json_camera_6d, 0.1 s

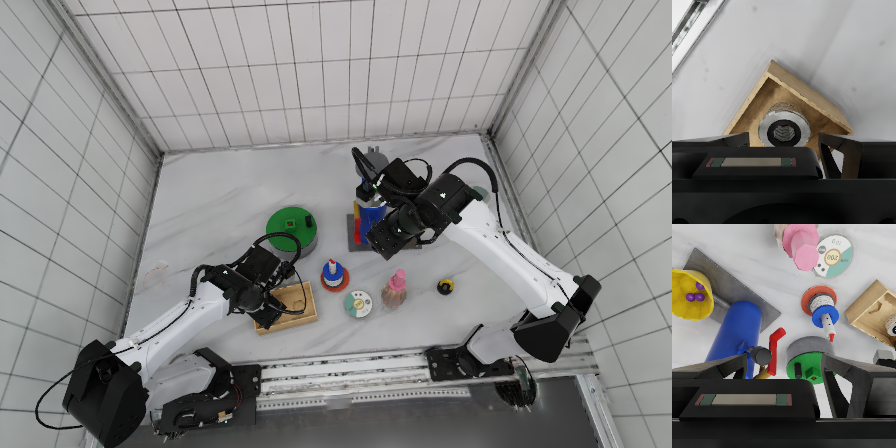R 106 28 776, -23 26 94, -71 61 -35, 70. L -170 209 889, 14 39 91, -76 -55 35, 66. Camera 933, -2 -50 -86
{"right": {"position": [0.106, 0.028, 0.776], "rotation": [0.665, 0.745, -0.048, -0.711, 0.612, -0.346], "gripper": 0.070}, "left": {"position": [-0.170, 0.209, 0.889], "rotation": [-0.636, 0.740, -0.221, -0.760, -0.549, 0.347], "gripper": 0.066}}

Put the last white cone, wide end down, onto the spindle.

{"right": {"position": [0.106, 0.027, 0.776], "rotation": [0.665, 0.746, -0.046, -0.711, 0.612, -0.346], "gripper": 0.070}, "left": {"position": [-0.165, 0.208, 0.898], "rotation": [-0.633, 0.750, -0.195, -0.760, -0.552, 0.343], "gripper": 0.066}}
